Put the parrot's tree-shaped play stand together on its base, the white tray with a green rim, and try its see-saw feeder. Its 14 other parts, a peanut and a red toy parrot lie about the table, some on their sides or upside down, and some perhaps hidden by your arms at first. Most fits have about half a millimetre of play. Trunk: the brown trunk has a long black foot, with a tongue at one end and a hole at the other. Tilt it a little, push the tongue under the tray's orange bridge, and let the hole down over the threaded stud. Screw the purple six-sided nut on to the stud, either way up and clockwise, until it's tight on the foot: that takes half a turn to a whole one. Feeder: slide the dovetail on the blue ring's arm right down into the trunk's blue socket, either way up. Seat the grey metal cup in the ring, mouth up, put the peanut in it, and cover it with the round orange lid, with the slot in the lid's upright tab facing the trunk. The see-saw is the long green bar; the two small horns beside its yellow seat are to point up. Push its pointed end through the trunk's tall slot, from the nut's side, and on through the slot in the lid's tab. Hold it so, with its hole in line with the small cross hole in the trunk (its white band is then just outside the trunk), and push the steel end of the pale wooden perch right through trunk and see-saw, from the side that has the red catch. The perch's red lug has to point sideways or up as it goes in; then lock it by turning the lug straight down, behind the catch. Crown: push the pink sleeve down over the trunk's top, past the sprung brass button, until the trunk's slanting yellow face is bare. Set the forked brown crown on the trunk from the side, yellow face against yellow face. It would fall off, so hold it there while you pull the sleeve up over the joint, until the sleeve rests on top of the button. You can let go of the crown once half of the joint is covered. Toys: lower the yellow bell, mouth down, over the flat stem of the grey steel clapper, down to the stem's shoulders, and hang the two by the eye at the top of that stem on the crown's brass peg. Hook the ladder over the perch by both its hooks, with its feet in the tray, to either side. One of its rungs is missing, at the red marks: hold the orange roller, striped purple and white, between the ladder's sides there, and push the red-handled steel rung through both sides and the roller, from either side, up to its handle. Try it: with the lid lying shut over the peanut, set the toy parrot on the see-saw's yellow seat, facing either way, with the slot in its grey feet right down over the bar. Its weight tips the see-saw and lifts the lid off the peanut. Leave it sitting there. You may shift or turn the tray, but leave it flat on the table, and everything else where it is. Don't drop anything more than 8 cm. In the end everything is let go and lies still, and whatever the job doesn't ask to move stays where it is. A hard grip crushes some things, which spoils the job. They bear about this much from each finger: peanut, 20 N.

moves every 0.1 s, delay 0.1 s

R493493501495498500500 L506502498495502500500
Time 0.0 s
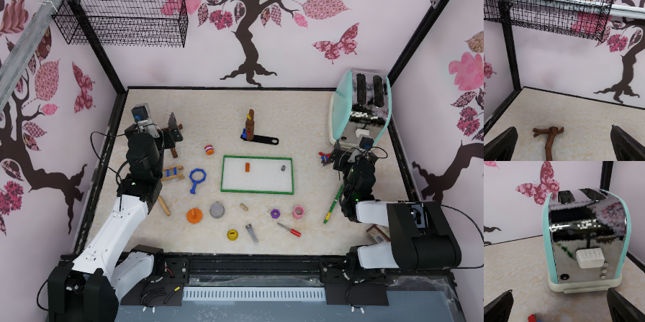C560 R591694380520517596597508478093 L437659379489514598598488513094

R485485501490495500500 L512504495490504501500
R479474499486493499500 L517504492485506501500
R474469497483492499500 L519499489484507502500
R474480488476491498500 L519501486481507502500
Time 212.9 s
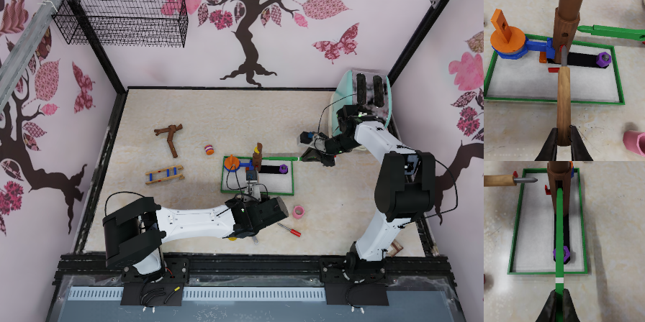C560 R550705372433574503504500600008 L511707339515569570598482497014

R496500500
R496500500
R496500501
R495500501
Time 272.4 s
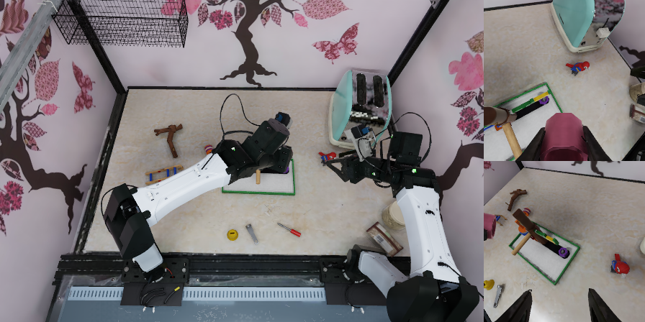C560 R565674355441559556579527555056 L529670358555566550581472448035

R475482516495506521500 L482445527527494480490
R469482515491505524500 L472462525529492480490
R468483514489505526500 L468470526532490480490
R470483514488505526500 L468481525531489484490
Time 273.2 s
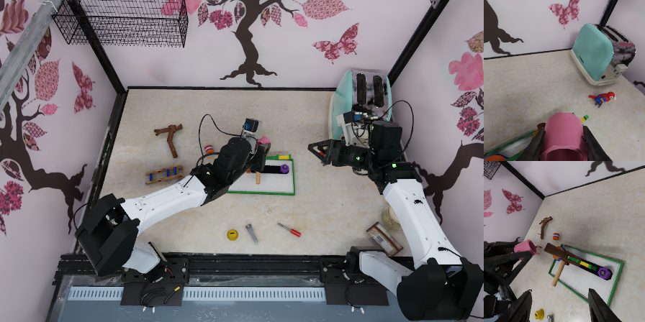C560 R550669362427544553566564538056 L515674369555536575583477450035

R471482511486500522500 L480461521525492485490
R470481511485500522500 L487466514519494488490
R471480511484499522500 L494466507514497491490
R470478511484499522500 L495471503510498493490
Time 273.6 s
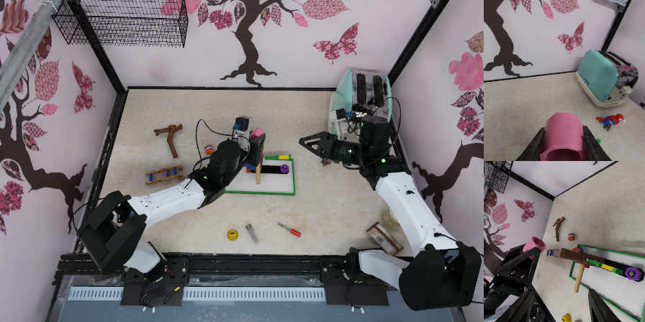C560 R543668364420538547553581525056 L511670374553518583584477451035

R470475512484498521500 L494478502508498494490
R470472512484497521500 L494481501506498495490
R470472513483497520500 L495484501506499496490
R470473511482496519500 L495487501504499497490
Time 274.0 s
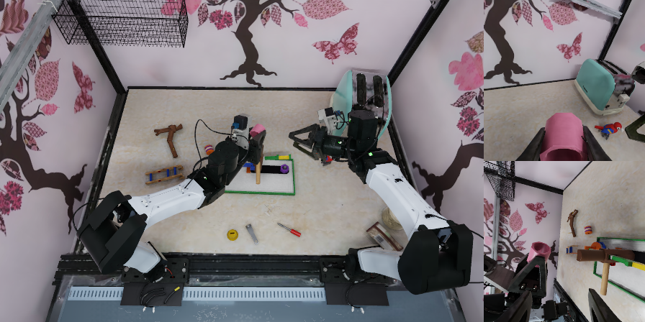C560 R534668367413532539537593507056 L511667375553512584584477451035

R469477510482496517500 L496489500503499497490
R471479509484496514500 L498492499
R476480508489496511500 L499495499
R480480507493497509500
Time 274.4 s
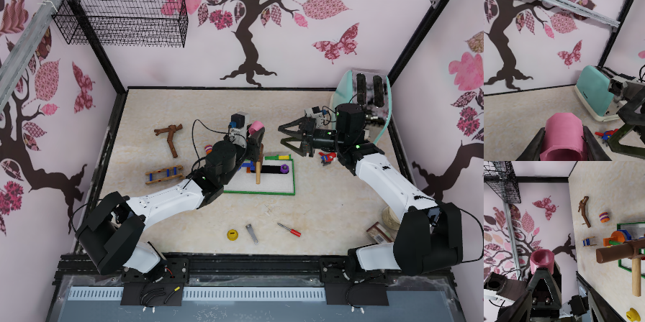C560 R526666370408527530524596487056 L510664375552508585584476451035

R482481506497498508500 L501502499
R483483505498498506500 L501503499
R485484506500498506500 L501502499
R487484507501498505500 L501502499
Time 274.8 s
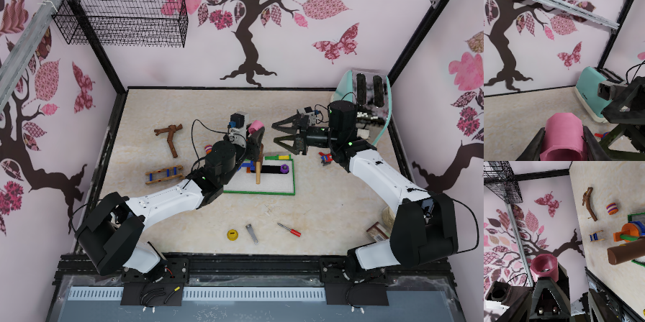C560 R521666371407524527519596480056 L510663375552508585584476451035

R487484506501499505500 L501502499
R486484506501498505500 L501502499
R488484505502499504500 L500502500
R491484506503499504500 L500502500
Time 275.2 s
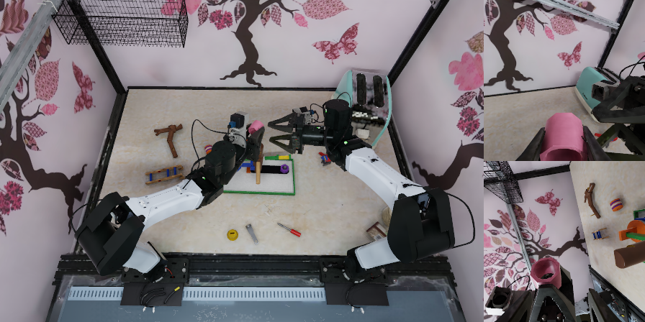C560 R518665372406523525517596477056 L510663375552508585584476451035

R494485504504499503500
R495485505504500503500 L501502500
R495485504504499502500
R495486504504499502500
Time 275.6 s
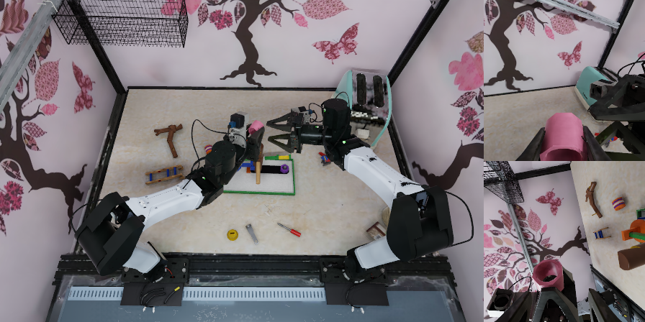C560 R517665372406522525516596476056 L510664375552508585584476451035

R496488503504500502500
R498494501
hold
hold
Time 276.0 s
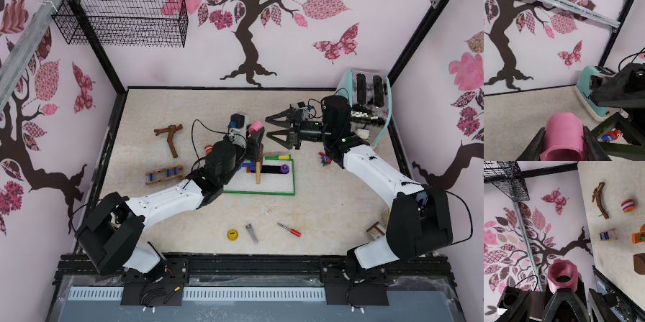C560 R516661373405519525514597480056 L510664375552508585584476451035

hold
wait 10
R497503501
R493504502499499499500
R488505503
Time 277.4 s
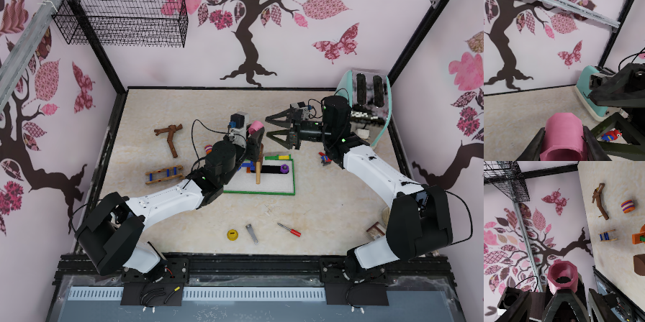C560 R516662373405519525514597480056 L510664375552508585584476451035

R486506505
R488502506
R490497507
R490493508503500501500
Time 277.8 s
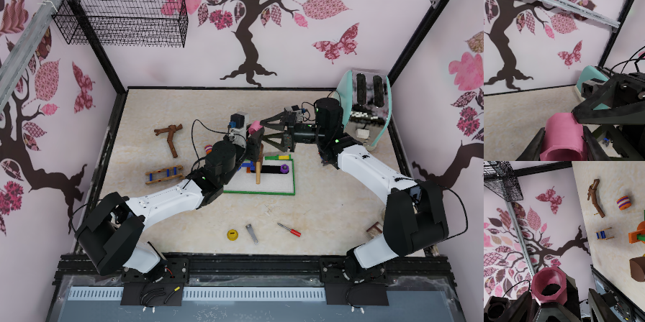C560 R512666373405522523516596477056 L510664375552508585584476451035

R490492508503500502500
R490493507
R490494507
R493493506
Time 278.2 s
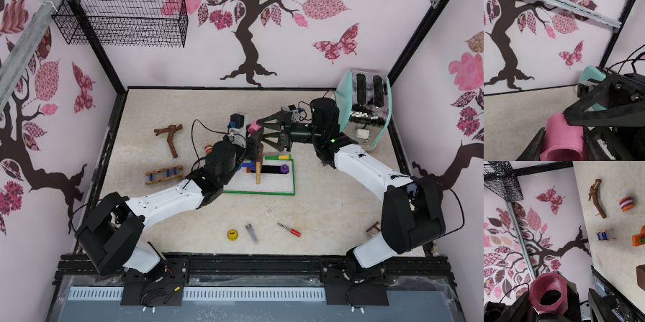C560 R510666374405521523516596478056 L510664375551508585584476452035

R495492506
R497492506
R497492505
R497492505
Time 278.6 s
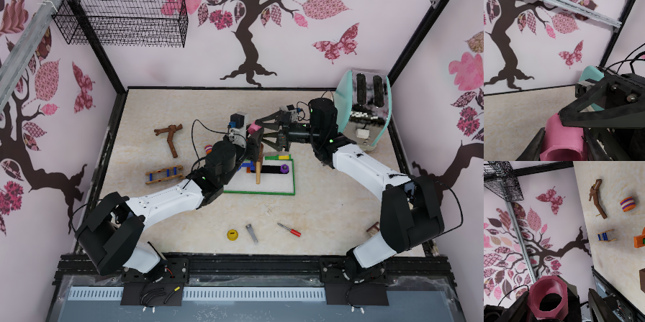C560 R509666374405521524516596478056 L510664375551509585584476452035

R497492505
R498493504
R499495502
hold
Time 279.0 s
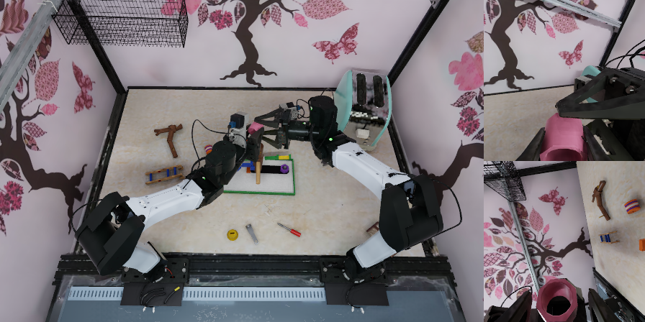C560 R509664375405520524515597479056 L510664375551509585584477452035

hold
hold
hold
R500501500500500500460
R500501500500500499460
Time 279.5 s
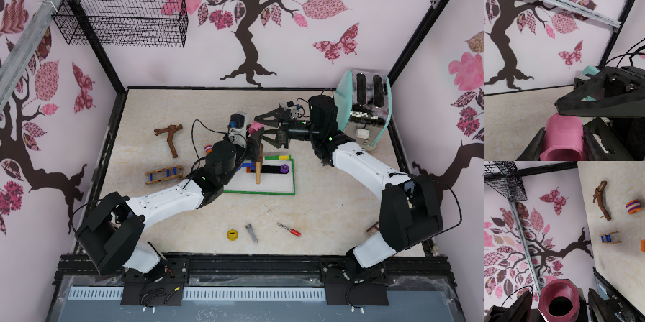C560 R509664375405519524515597480051 L510664375552509585584476451035

R500501500500500499460
R500501500500500499466
R500501500500500500466
R500501500500500500466
